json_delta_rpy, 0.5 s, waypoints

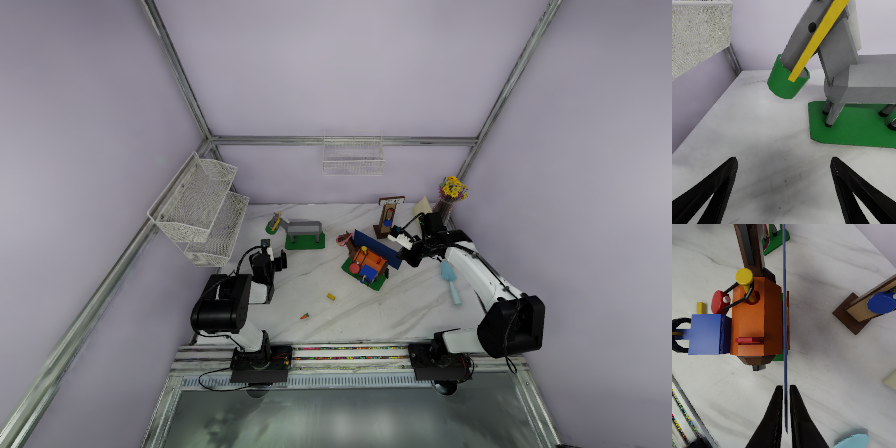R 309 -194 174, 32 41 -86, 80 -59 2, 5. L 380 329 81, 91 14 -39, 12 -99 -7, 95. Camera -125 63 892, 63 -2 -77, -1 -100 1

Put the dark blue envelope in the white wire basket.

{"right": {"position": {"x": 9.3, "y": -1.8, "z": 81.8}, "rotation": {"roll": -0.7, "pitch": -6.4, "yaw": 1.1}, "grip": 0.00}, "left": {"position": {"x": 0.0, "y": 0.0, "z": 0.1}}}
